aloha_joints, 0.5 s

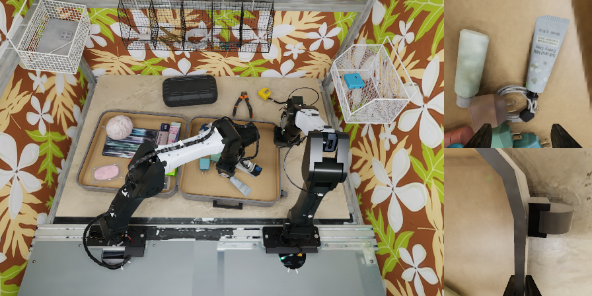R joints -3 107 73 -52 -9 3, 354 -294 52, 7 15 -99, -8 -98 -15, 9. L joints -59 129 116 -71 1 58, 235 -96 94, 3 -11 -99, -89 45 -7, 55. Camera -150 -43 958, 47 -2 -88, 0 -100 2
[-1.030, 2.247, 2.026, -1.233, 0.024, 1.006, 0.60, -0.050, 1.868, 1.281, -0.904, -0.160, 0.052, 0.10]

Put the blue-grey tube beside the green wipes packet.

[-1.070, 2.324, 2.140, -1.335, 0.076, 1.139, 0.61, -0.050, 1.868, 1.281, -0.904, -0.160, 0.052, 0.05]
